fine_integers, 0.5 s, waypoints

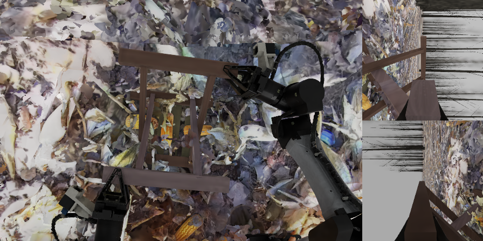R 528 -168 265, 42 91 -1, 0 -1 -100, 24. L 283 89 265, 99 -14 -1, 1 1 100, 24. Camera 356 -3 823, 9 -9 -99, 0 -100 9
52843,-16773,26481,-15512,3389,-3409,2402,28324,8949,26509,12686,11174,10935,2390

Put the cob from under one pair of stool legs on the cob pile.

52938,-16427,26072,-15522,3323,-2909,0,27917,9093,26611,12788,11303,11470,0
